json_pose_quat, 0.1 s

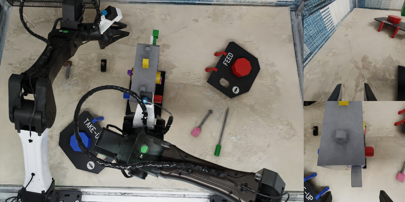R 228 5 223, 69 -6 -72, -8 -100 0, 61. L 559 93 128, 30 -88 -37, -95 -31 -3, 25. Camera 33 -11 1002, 30 0 -95, 3 -100 1
{"right": {"position": [0.228, 0.005, 0.223], "rotation": [0.018, 0.927, -0.038, 0.372], "gripper": 0.061}, "left": {"position": [0.559, 0.093, 0.128], "rotation": [0.318, 0.664, -0.492, 0.464], "gripper": 0.025}}

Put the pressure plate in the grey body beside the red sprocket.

{"right": {"gripper": 0.062}, "left": {"position": [0.543, 0.131, 0.120], "rotation": [0.230, 0.706, -0.541, 0.395], "gripper": 0.026}}
